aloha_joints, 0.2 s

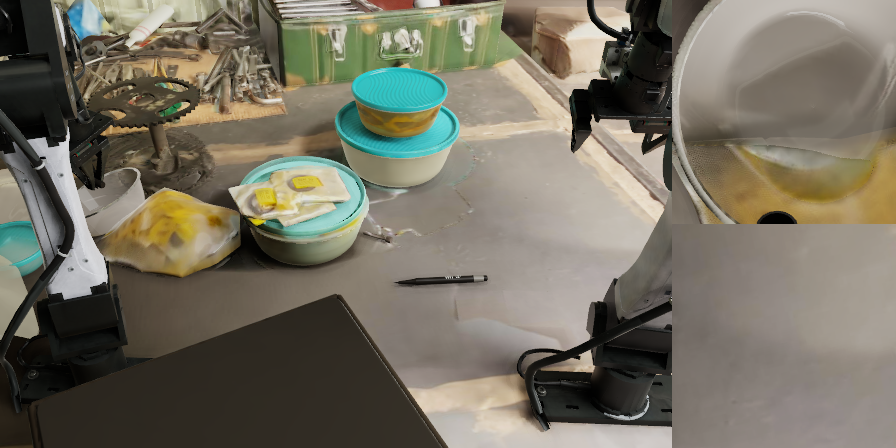R joints -8 74 73 -69 -2 -7, 277 -341 198, 35 0 -94, 0 -100 0, 91. L joints 20 92 72 -63 6 -43, 296 404 111, 15 -4 -99, 88 -44 15, 12. Camera -527 -4 643, 80 4 -59, 5 -100 0
[0.356, 1.608, 1.258, -1.100, 0.101, -0.756, 0.14, -0.135, 1.293, 1.281, -1.205, -0.040, -0.122, 0.99]

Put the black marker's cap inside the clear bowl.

[0.423, 1.756, 1.281, -0.976, 0.154, -0.797, 0.00, -0.135, 1.293, 1.281, -1.205, -0.040, -0.122, 1.00]
